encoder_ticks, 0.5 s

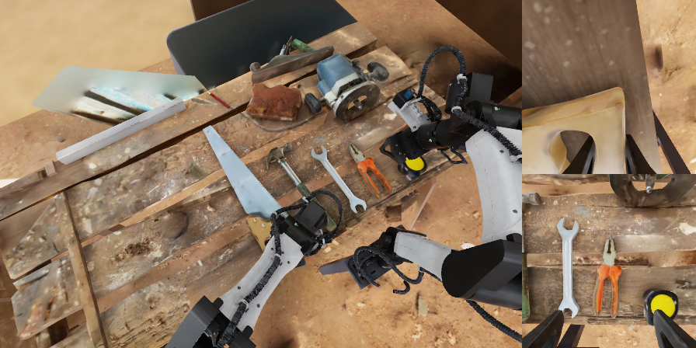R joints -42 69 65 -67 -16 -38, 221 -443 190, 42 0 -91, -1 -100 -1, 82. L joints -69 126 94 -58 1 36, 144 -77 16, -1 0 -100, -96 27 1, 27. Camera 103 23 784, 33 -19 -92, -50 -87 0
1574,2838,2792,1288,1863,1613,82,1259,3482,3116,1384,2056,2458,27

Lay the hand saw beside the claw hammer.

1574,2838,2792,1288,1863,1613,82,1260,3479,3130,1368,2055,2458,49
